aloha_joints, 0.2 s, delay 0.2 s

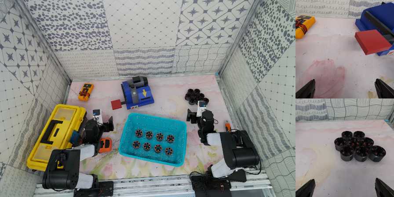R joints 2 91 23 45 2 2, 394 -301 79, 91 -1 -41, -2 -100 -2, 93. L joints -5 84 20 39 1 -3, 373 270 83, 90 -10 -43, -8 -99 8, 93. Camera -108 22 995, 56 -2 -83, -6 -100 -1
[-0.092, 1.461, 0.354, 0.687, 0.019, -0.056, 1.00, 0.037, 1.581, 0.397, 0.779, 0.037, 0.039, 1.00]

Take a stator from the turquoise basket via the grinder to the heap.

[-0.124, 1.419, 0.469, 0.441, -0.025, -0.080, 0.35, -0.070, 1.326, 0.489, 0.354, -0.150, -0.106, 0.59]
